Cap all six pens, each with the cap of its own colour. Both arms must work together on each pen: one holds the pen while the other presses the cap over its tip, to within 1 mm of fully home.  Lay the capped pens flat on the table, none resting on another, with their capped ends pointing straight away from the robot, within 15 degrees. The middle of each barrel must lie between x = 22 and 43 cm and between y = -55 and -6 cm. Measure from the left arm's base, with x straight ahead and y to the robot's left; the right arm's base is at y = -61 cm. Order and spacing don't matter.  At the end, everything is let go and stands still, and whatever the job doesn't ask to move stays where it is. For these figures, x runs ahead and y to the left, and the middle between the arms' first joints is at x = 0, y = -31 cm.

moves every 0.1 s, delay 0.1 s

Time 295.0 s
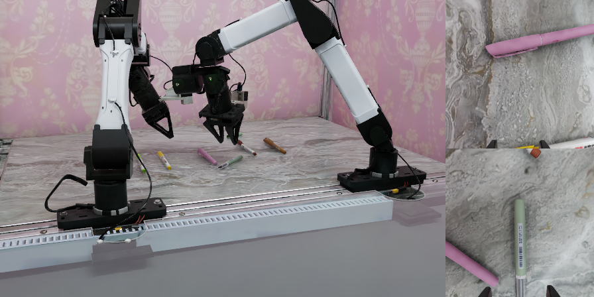C515 R505579556519594530586499449036 L465579577548588506515498401027

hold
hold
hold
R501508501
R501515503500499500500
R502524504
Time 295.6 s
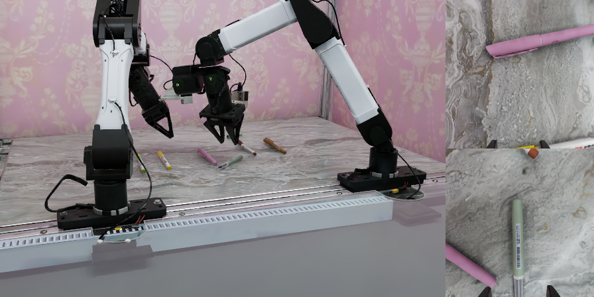C515 R506579556520593530586498449036 L465579577548588506515498401027

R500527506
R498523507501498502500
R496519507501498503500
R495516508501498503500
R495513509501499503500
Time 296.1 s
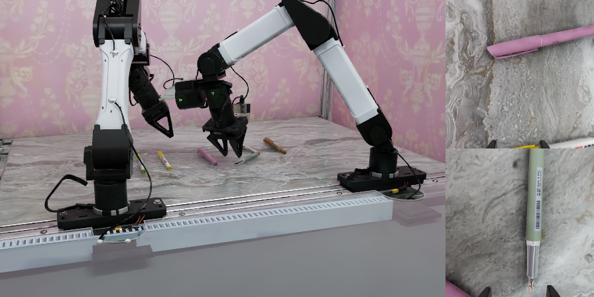C515 R508588555521593529586496450036 L465578577548587506515498401027

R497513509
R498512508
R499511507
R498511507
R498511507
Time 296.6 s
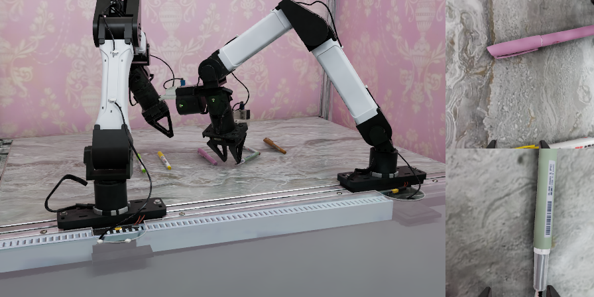C515 R508591556520593530586497450036 L465578577548587506515498401027

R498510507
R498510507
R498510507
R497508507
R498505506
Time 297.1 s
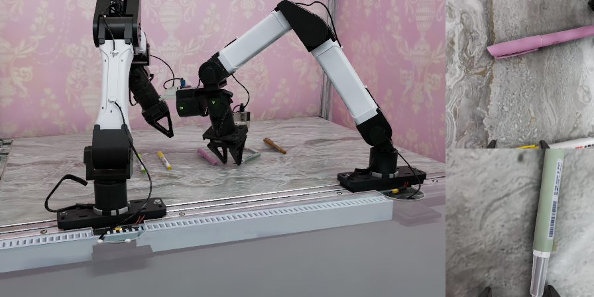C515 R508593556520593530587497450036 L465578577548587506515498401027

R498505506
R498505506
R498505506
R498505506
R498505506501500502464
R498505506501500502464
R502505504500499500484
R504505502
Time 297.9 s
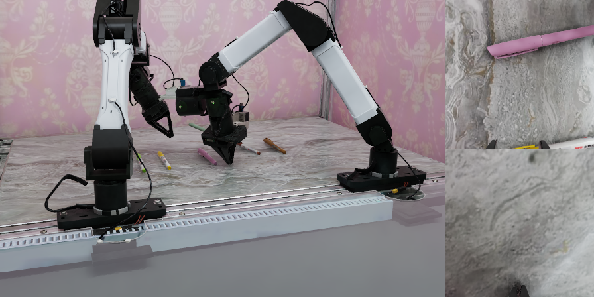C515 R506593557518593531587500450000 L465578577548587506515498401027

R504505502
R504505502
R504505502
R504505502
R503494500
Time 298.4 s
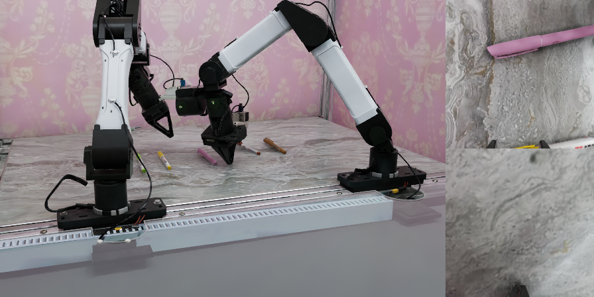C515 R506593557518593531587500451000 L465578577548587506515498401027

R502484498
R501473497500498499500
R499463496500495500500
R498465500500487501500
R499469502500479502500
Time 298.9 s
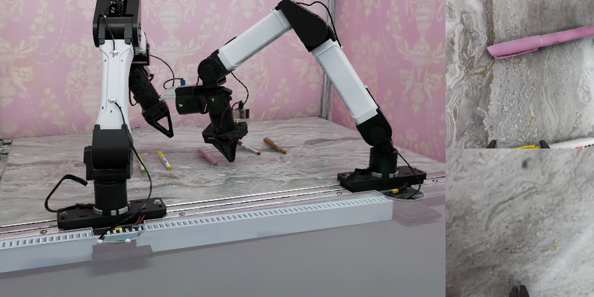C515 R508590557520593530588496452000 L465578577548587506515498401027

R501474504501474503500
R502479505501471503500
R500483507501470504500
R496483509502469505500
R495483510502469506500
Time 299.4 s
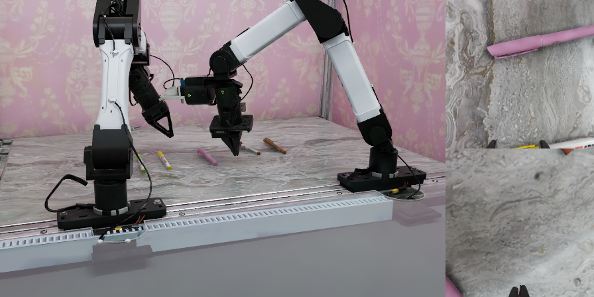C515 R511587557513594532598494480000 L465578577548587506515498401027

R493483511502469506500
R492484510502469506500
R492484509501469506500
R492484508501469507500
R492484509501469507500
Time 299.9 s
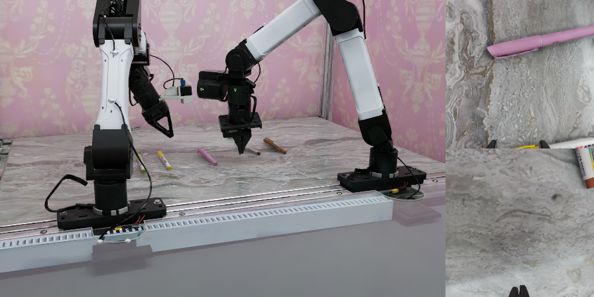C515 R513586559502595532598493516000 L465578577548587506515498401027

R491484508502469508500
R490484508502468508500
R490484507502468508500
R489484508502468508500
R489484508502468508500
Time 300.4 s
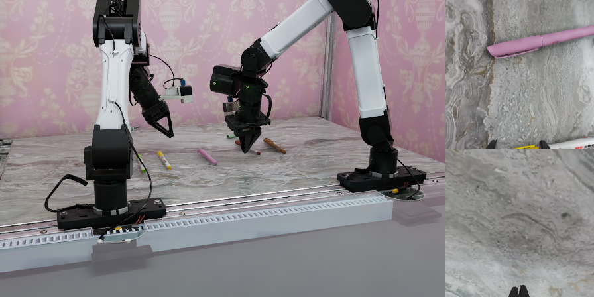C515 R516586560491596528587494549000 L465578577548587506515498401027

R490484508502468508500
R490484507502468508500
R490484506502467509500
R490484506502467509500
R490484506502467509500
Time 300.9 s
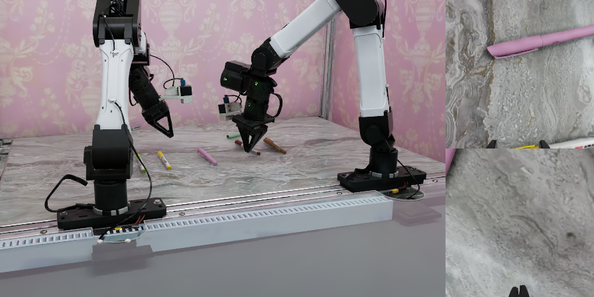C515 R518586562482596519565497576000 L465578577548587506515498401027

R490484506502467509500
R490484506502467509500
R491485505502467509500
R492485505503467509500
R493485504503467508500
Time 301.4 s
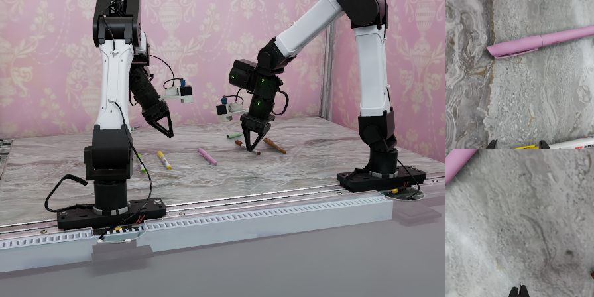C515 R519586564475597508535501594000 L465578577548587506515498401027

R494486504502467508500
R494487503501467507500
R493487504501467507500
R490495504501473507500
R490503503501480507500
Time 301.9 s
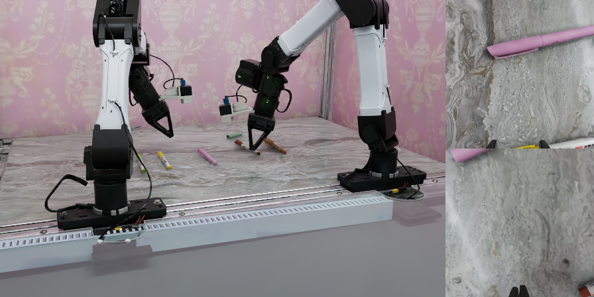C515 R520586566472596498501503600000 L465578577548587506515498401027

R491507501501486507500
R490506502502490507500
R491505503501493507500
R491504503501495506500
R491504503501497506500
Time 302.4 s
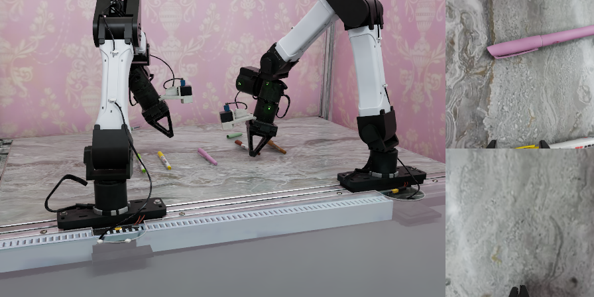C515 R520591565472596493486503599000 L465578577548587506515498401027

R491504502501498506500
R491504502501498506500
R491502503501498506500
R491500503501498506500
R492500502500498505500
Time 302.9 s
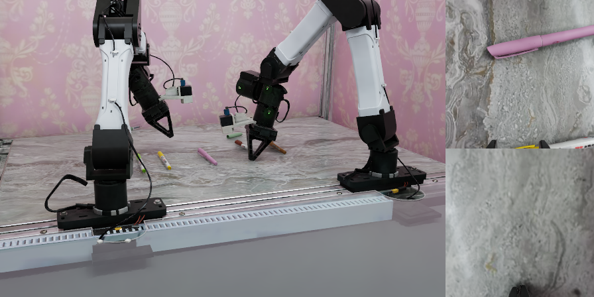C515 R520593566471595493485502599000 L465578577548587506515498401027

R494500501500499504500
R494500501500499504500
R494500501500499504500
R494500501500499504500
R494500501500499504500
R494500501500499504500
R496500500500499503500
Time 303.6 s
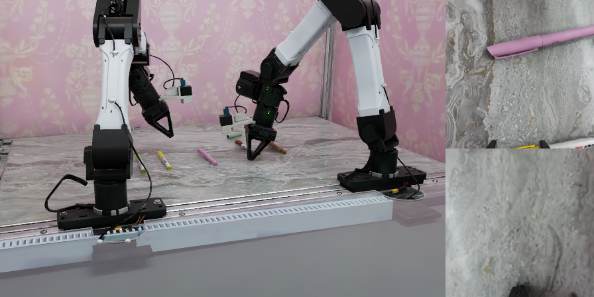C515 R519593566469595494485502599000 L465578577548587506515498401027

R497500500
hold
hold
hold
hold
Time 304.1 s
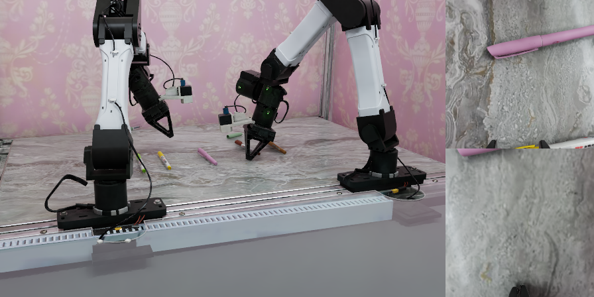C515 R518593566467594494484501599000 L465578577548587506515498401027

R500493499499500500540 L497499505500497499540
R500485499499500500540 L493497509500495498540
R501472499499500500528 L485494521501489496540
R500460501 L479491529501484494522
R498457503 L482492526500484495512
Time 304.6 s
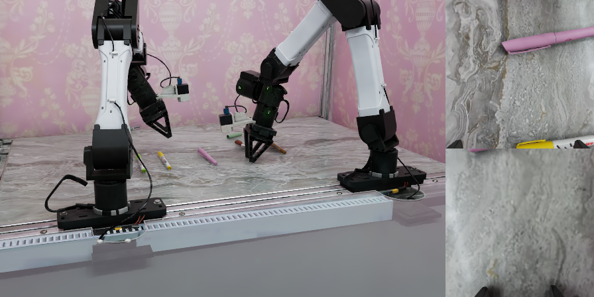C515 R519592565469595491484504599041 L462578581549587510520499402080

R495452511504498502500 L481492528500483494500
R496454516504496501500 L482492530501482493500
R498461516504496500500 L485493527501484493500
R499467525505494498500 L483494525501484494500
R502474531506491495500 L484495526502484494500
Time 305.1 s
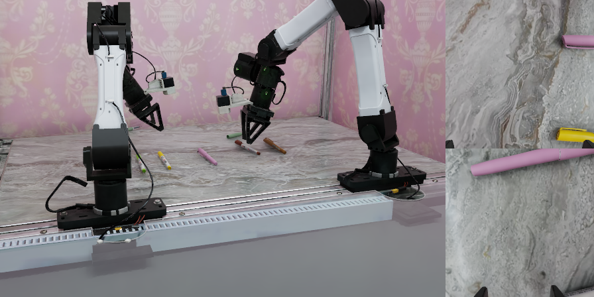C515 R517580570468594493481501598041 L453576591551583521540498409087

R501476541507488493500 L483494530503484494500
R503482531506490494500 L488495524502488495500
R505484530506489493500 L487495525503487495500
R506485532507488493500 L486495527503486495500
R503483541508486493500 L483495531505484495500
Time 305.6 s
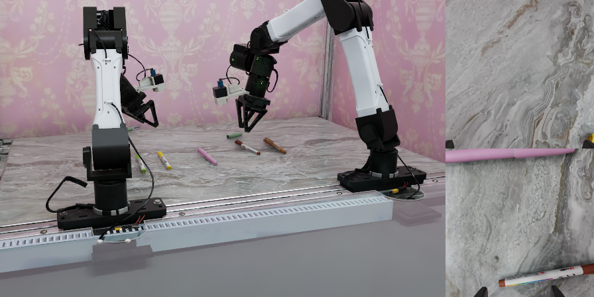C515 R515576582473596494470498595041 L447575599551580530555496417087

R503483547510486493500 L479495535506483495500
R504484546510486492500 L477496535506482495500
R505486542510485492500 L477495537506482495500
R505489542510485492500 L477495538507482495500
R506490542510485492500 L477495538508482496500
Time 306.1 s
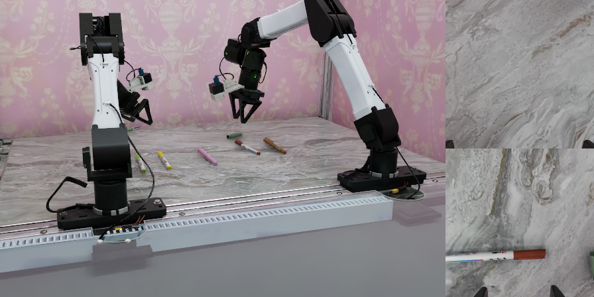C515 R513573601478598501455489589041 L439576609548577543571495429087

R506491543509486492500 L477496537508482496500
R506493543510486493500 L476496538508482497500
R506494543510486493500 L474496540509481498500
R507495539509487493500 L473496539509482499500
R507494528507490494500 L478495531508485501500
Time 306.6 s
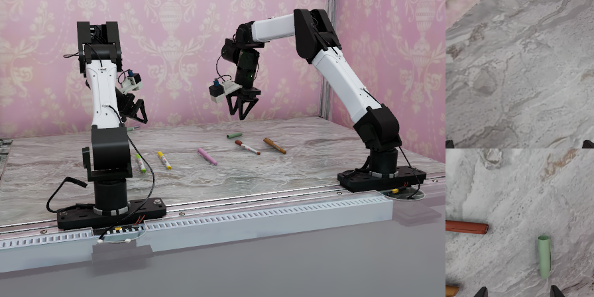C515 R512575619482598508440483578041 L433578620543572555583493444087

R508496517505493495500 L478495530508486501500
R508497509503495495500 L478494528508486502500
R505496509504496497500 L478494529508486502500
R504496510504498497500 L478494526507487502500
R505495509504499498500 L480493524507488502500
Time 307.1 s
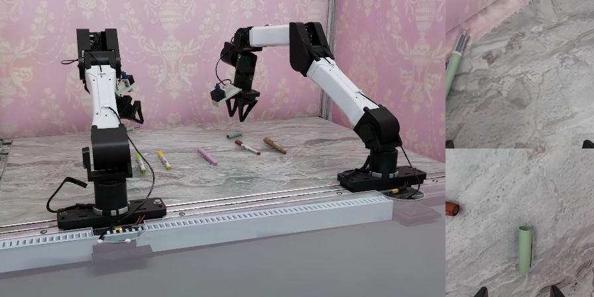C515 R512578625485598510433482572041 L428580627536569563589493456087

R504494510504499498500 L482492522507490503500
R504492509504500498500 L485491518507492503500
R504492508504500499500 L486491517507493503500
R505492505503501498500 L486491517507493503500
R505493504503501498500 L485492518507492504500
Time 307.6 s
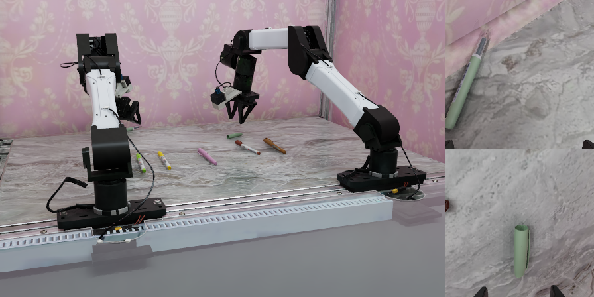C515 R511580627485598511431482570041 L425581631533568566592492462087

R505494504503501498500 L484492518507492504500
R505494504502501498500 L486491515506493504500
R505494503 L488490514506494504500
R505492503 L490489512506495504500
R505491503502501498500 L490488511506496504500
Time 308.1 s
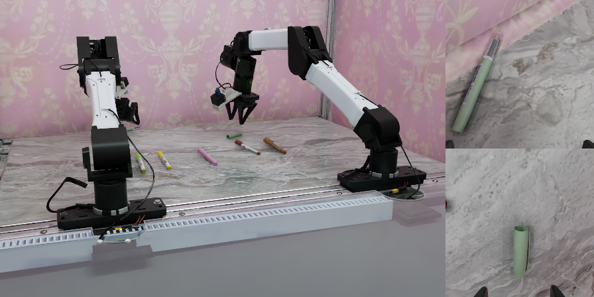C515 R511581628485598511431482570041 L423582632530567568594493466087

R505489503503501499500 L491489511506496504500
R505489504503501499500 L491489511506496504500
R505489503503501499500 L491489511506496504500
R505487503503501499500 L491489510506497504500
R505487503503501499500 L492489510506497503500
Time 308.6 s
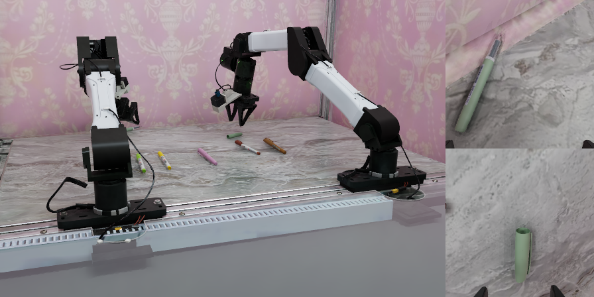C515 R512582628485598511431482570041 L423582633529567568594493467087

R505486503503501499500 L493490509505497503500
R505486503503501499500 L493491508505497503500
R505486503503501499500 L493492508504498503500
R505486503503501499500 L494492507504498503500
R505486503503501499500 L494492507504498502500
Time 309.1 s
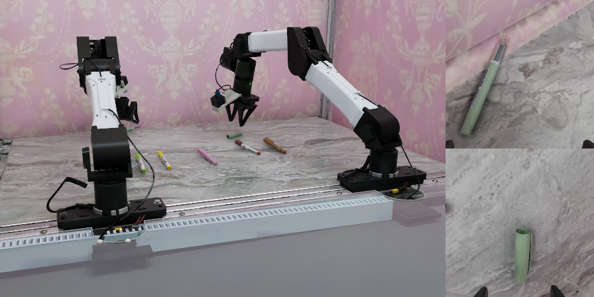C515 R512582628485598511431482570041 L422581634528566570594495467087

R504486503503501499500 L495494505503498502500
R503486502 L495494505503498502500
R501486502 L495494505503498502500
R500487502 L495494505503498502500
R500487502 L495494505503498502500
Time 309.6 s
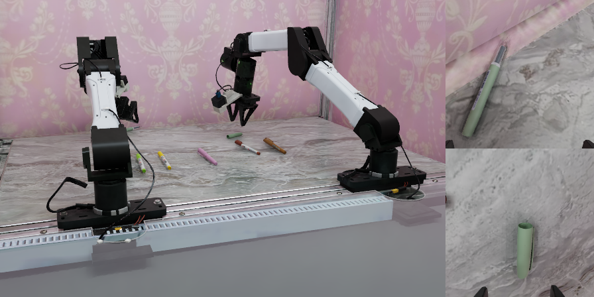C515 R513582628487599511431483571041 L422581634528566570594495467087

R499487502 L495494505503498502500
R499487502 L496494504503499502500
R500487502 L497495503
R499487502 L498496502
R499487502 L498497502
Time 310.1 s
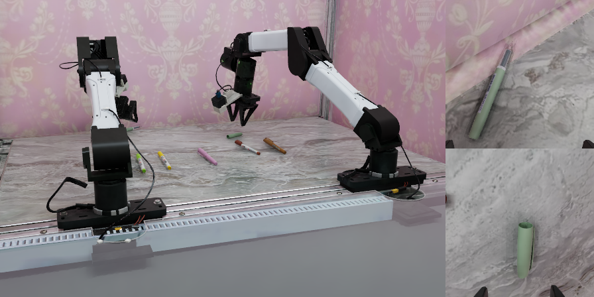C515 R513582628487599512431483571041 L421580635526565571595497469087

R499487502 L499497501
R499487502 L499501504502500500505
R499487502 L498505507502499500505
R499487502 L498513512503499500500
R499487502 L497520516504499499500
R499487502 L498522517504500499500
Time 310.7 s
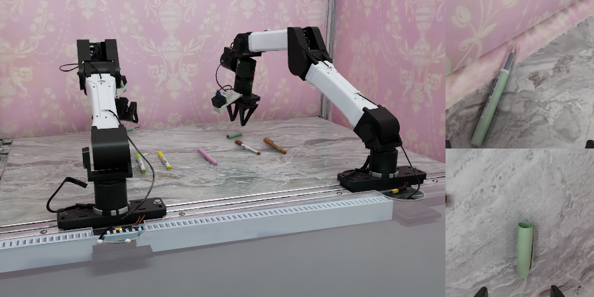C515 R513582628487599512431483571041 L421582637525564573595497469091

R499488502 L499519516504500499500
R499488501 L501513514504500499500
R499488501 L503507512504500500500
R499488502 L504503510504501500500
R499488502 L505502509503501500500
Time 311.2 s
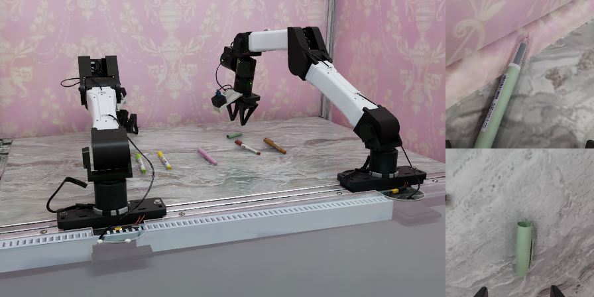C515 R513582628487599512431483571041 L419592641525562574595497470091

R499488502 L506504508
R499490501 L507507507
R500491501 L507507504
R500491501 L507509502
R500491500 L506512501
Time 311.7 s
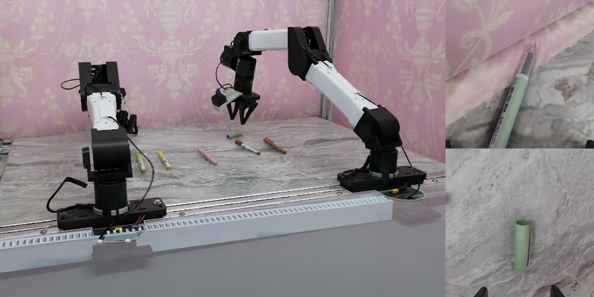C515 R513581628487598512431482571041 L419592644524560577596498471091

R500491500 L506512501
R500491500 L506512500
R500491500 L507512499
R500491500 L507512498
R500491500 L507512498497501499500
